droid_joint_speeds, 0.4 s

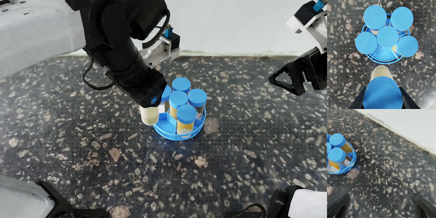R joints -27 72 64 -60 -36 -55, 285 -264 197, 54 39 -75, 58 -82 -1, 94. L joints -37 80 72 -64 3 6, 234 41 166, 21 -23 -95, -69 -72 2, 48. Camera -78 -1 547, 59 2 -81, 2 -100 -1

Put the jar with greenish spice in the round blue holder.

[0.00, 0.00, 0.00, 0.00, 0.00, 0.00, 0.00, -0.08, 0.12, 0.00, 0.11, 0.00, 0.03, 0.97]
